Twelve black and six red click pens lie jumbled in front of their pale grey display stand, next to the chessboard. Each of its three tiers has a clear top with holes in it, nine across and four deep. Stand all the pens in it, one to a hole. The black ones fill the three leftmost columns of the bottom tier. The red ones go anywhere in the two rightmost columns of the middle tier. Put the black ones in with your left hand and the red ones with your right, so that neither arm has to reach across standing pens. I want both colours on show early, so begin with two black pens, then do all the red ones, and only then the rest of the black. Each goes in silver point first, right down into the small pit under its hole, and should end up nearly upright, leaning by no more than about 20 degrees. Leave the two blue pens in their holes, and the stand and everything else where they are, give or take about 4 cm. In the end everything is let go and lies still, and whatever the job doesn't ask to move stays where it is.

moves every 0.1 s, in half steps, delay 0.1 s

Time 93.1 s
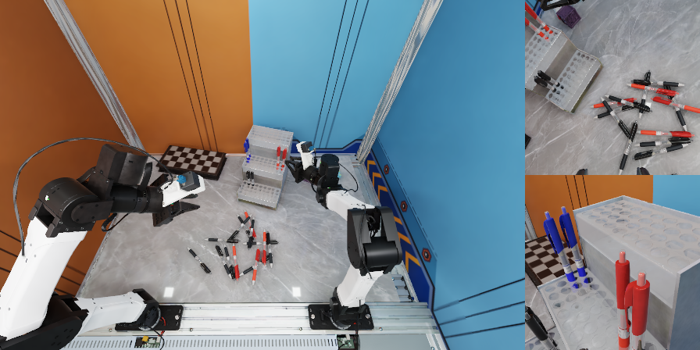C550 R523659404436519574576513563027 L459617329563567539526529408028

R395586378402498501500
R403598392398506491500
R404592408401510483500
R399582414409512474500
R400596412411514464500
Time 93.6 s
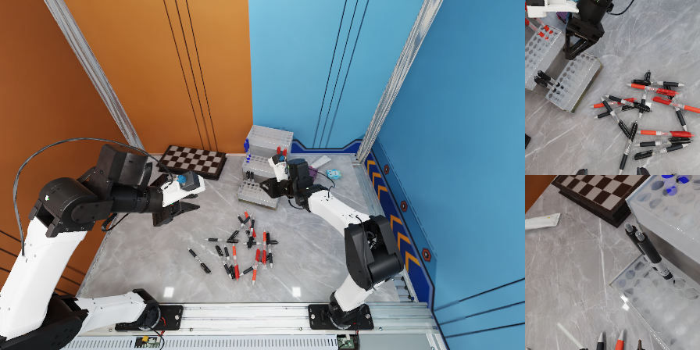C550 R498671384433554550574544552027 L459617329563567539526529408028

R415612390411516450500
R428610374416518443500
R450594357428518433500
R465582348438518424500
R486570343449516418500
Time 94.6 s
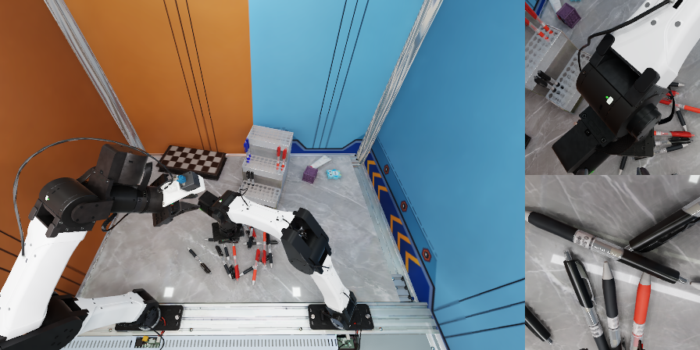C550 R468699338491600500597509523027 L459617329563567539526529408028

R532522493499508482500
R527516495498504486500
R523512496498504487500
R523510496498502487500
R521510494498502489500
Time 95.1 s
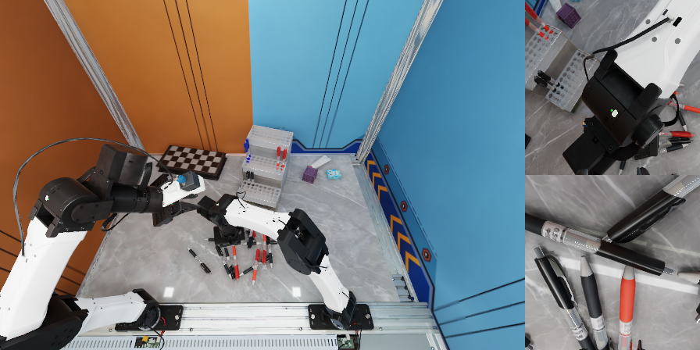C550 R470701337496600500598504520027 L459617329563567539526529408028

R521510494498502489500
R521510494498502489500
R517508495497502491500
R511506496497500493500
R507504497
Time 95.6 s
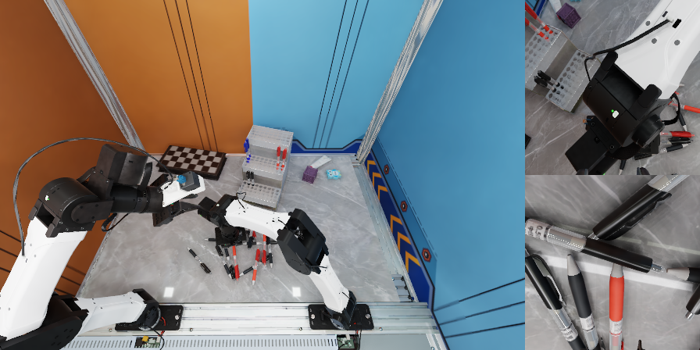C550 R473702337500600500598500519027 L459617329563567539526529408028

R502502498
hold
R496496501
R496496501
R496496501
R496496501
R496496501
R496496501
R496496501
R496496501
R495504507
R494512509
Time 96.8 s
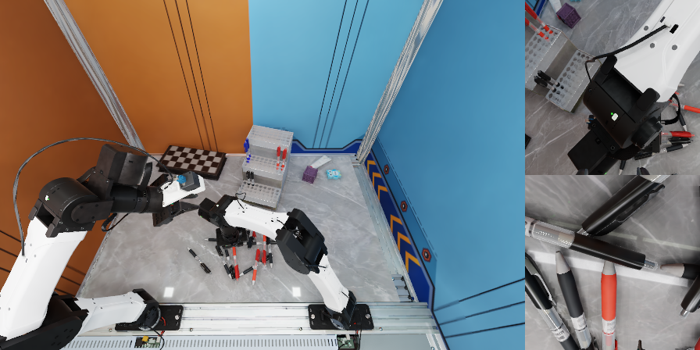C550 R474703336502600499598498519027 L459617329563567539526529408028

R492532513500500502500
R491552517
R493564515
R499570508
R502562502
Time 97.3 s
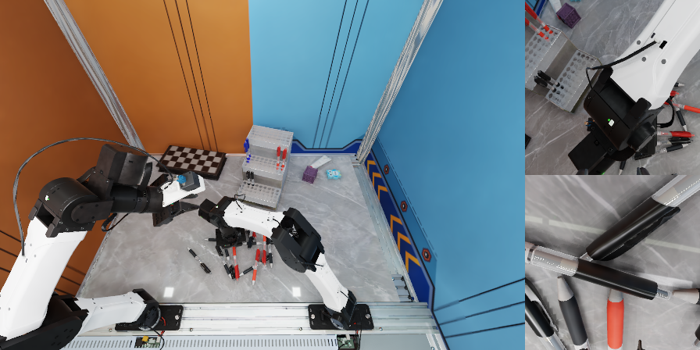C550 R472708338501600499598499519027 L459617329563567539526529408028

R500550500
R498536502
R498528500
R500522500
R505520497
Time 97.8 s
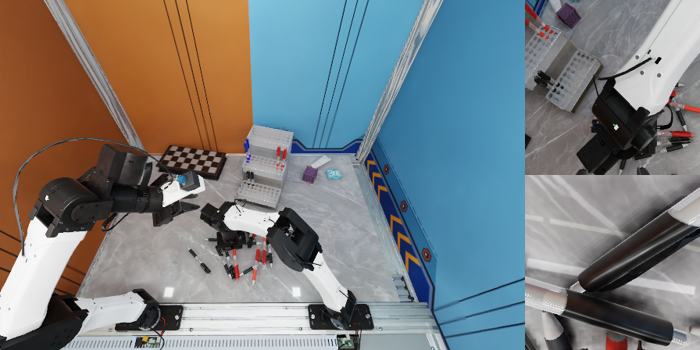C550 R472714339501600500598499519027 L459617329563567539526529408028

R507518495
R507518495
R507516495
R507514495
R505510497
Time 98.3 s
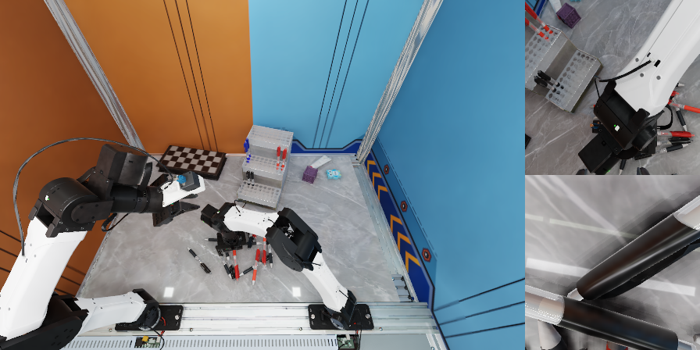C550 R472716339501600499598499519027 L459617329563567539526529408028

R502506498
R502506498
R502506498
R503506496
R503506496
R505504497
R505504497
R505504497
R505506497
R505506497
R505506497498502500479
R505506497498502500479
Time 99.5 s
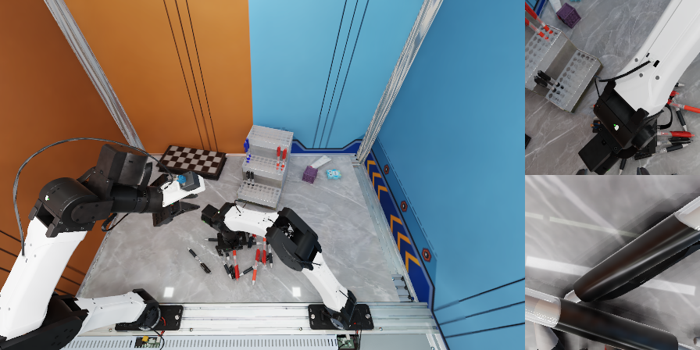C550 R471716339500600499598501520021 L459617329563567539526529408028

R511506498499502496490
R514506498499502494500
R514506498499502494500
R514506498499502494500
R514506498499502492490
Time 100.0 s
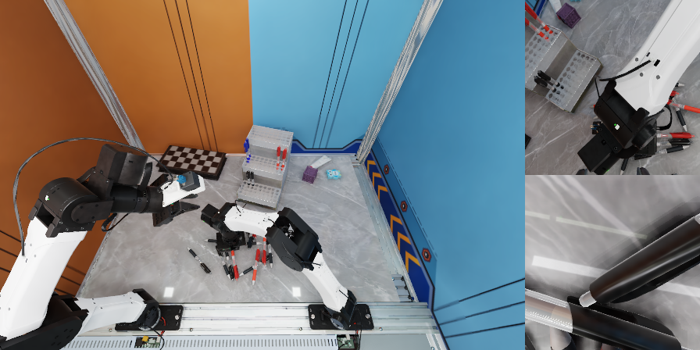C550 R470716339498600498598503520010 L459617329563567539526529408028

R514506498499502494490
R515502495490500490490
R515500493482500489490
R517482485468500486490
R518468477458500485490
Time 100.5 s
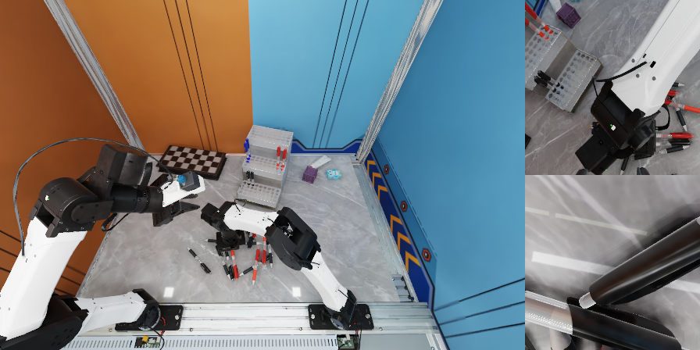C550 R470716339499600495598502520010 L459617329563567539526529408028

R525444470463486490490
R531420463474474496490
R543406453487442506490
R547396453497416518490
R553390454503394527490
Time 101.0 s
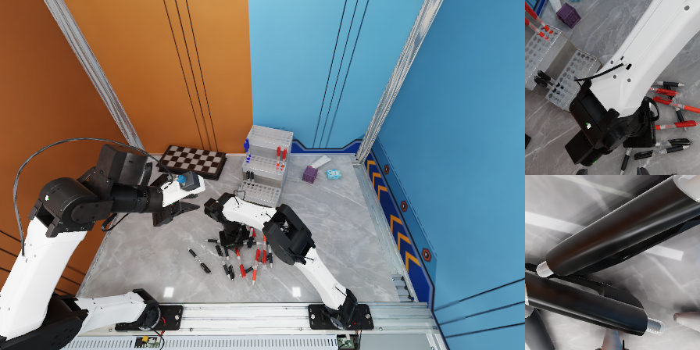C550 R477713335508597478594499533010 L459617329563567539526529408028

R556392455509380532490
R558410455511372532490
R558426455513368531490
R558440459515366529490
R557448461515364529490
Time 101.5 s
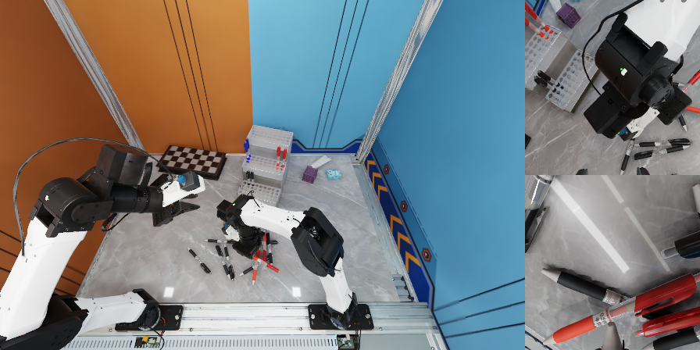C550 R492700325508598482551511585010 L459617329563567539526529408028

R567466467518362527490
R576484473518362525490
R587510480516364523490
R593530488517366521490
R576546497517384519490
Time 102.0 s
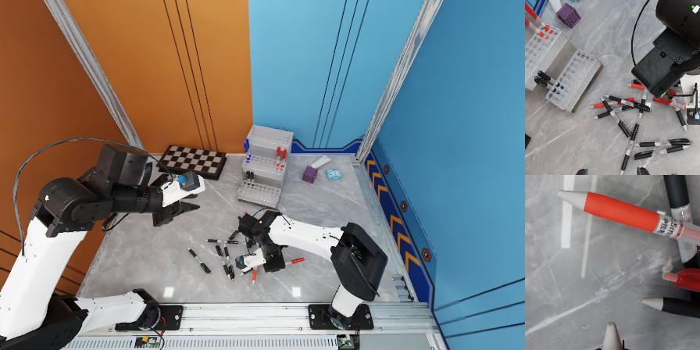C550 R512702316507599491473511596010 L459617329563567539526529408028

R554556503517400519490
R512550514517430519490
R488544522515456519490
R471522527513476517490
R469508525512488514490
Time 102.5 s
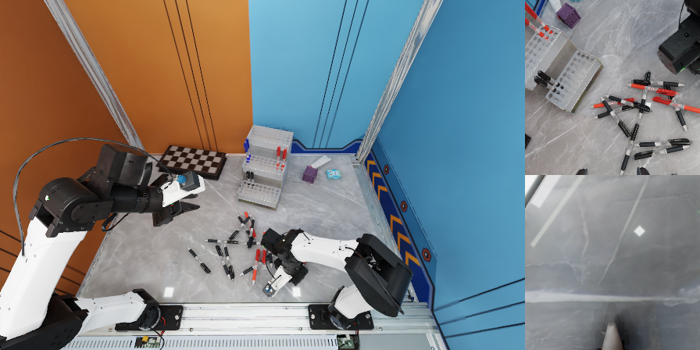C550 R525715313505600496432507573010 L459617329563567539526529408028

R477498518508494510490
R479498517507496509490
R479496517507498509490
R479496517507498509490
R479496517507500509490
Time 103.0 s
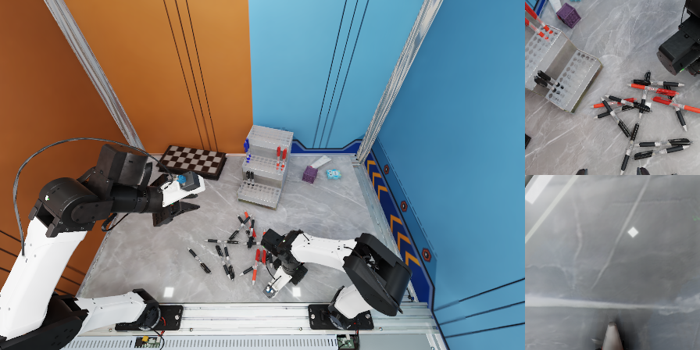C550 R524716313505600497429506570010 L459617329563567539526529408028

R479496517507500509490
R479496517507500509490
R479496517507500509490
R479498517507500509490
R479498517507500509490
R479496517507500509490
R479496517507500509490
R479496517507502509490
R479496517507502509514
R479496517507502509511
R479498517507502509509
R472498524510502512500
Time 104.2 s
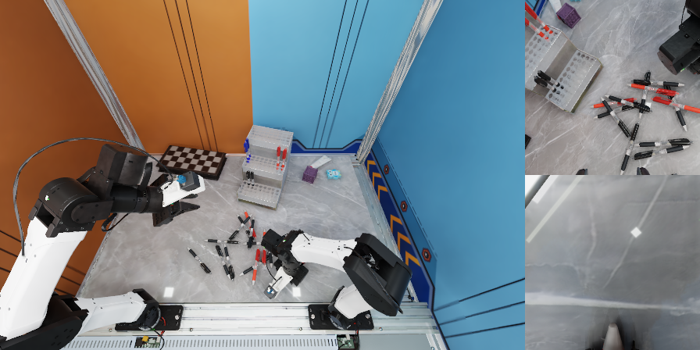C550 R525716312506600495429507570020 L459617329563567539526529408028

R472498524510502512500
R472498524510502512500
R472484524510502512500
R472472524510502512500
R464442530510500512500
R455410537508500512500
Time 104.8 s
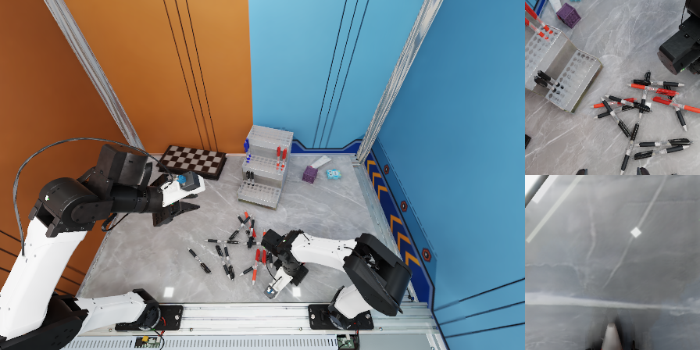C550 R525716313505600496429507570020 L459617329563567539526529408028

R433390557506498511509
R422386566501498508509
R414404574493496505505
R410420576489494502500
R410432576487494502500
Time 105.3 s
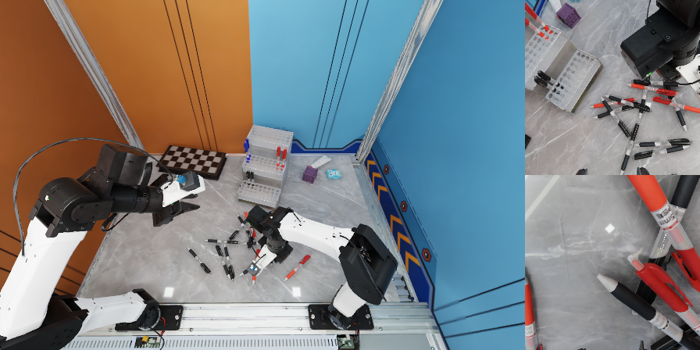C550 R508700328499600501428498569029 L459617329563567539526529408028

R408436575487492504500
R414446572485492505500
R421454570485492505500
R433466561485492505500
R438474556485492505500
